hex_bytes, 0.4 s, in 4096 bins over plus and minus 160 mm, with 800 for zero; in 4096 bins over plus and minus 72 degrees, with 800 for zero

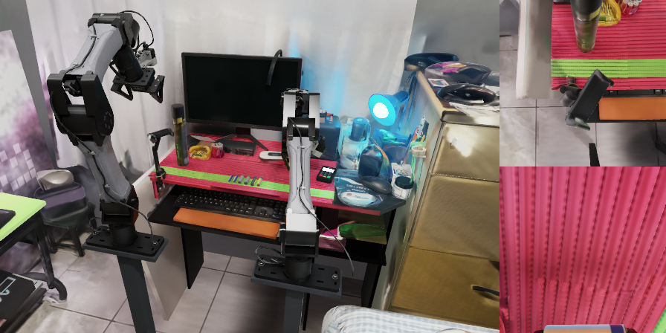R 146 618 1103, 0 100 4, -10 4 -99, 47. L -303 342 1004, 12 86 49, 97 1 -25, 91. Camera 669, 0 50 87, 100 0 0

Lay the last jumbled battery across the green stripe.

77687F7F57EF80A5739A480080080080080080000E
